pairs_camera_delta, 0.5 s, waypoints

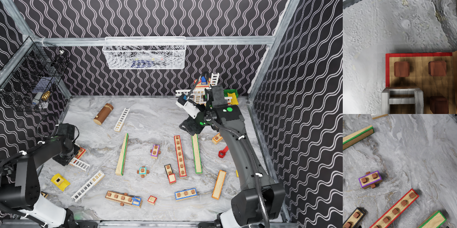R 62 28 783, -55 12 83, 58 -65 48, 70. L -508 213 942, -41 40 82, 44 -70 56, 31. Camera 914, -1 -62 -79

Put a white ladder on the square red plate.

R: position x=-1 y=-1 z=-1 rotation rx=-0.2 ry=+0.3 rz=+0.6 grip=-1 | L: position x=+76 y=-9 z=-17 rotation rx=+0.7 ry=-11.2 rz=-14.7 grip=-31
